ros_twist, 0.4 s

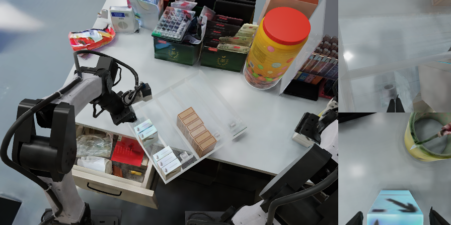R 282 -473 87, 36 -22 -91, -51 -86 0, 72. L 333 81 44, -7 -45 -89, -86 -42 28, 0. Camera -21 -42 860, 42 1 -91, 2 -100 0

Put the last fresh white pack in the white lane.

right_twist: {linear: {x: 0.000, y: 0.000, z: -0.001}, angular: {x: 0.01, y: 0.00, z: 0.00}}
right_gripper: {position: 0.073}
left_twist: {linear: {x: 0.000, y: 0.000, z: 0.000}, angular: {x: 0.00, y: 0.00, z: -0.01}}
left_gripper: {position: 0.000}
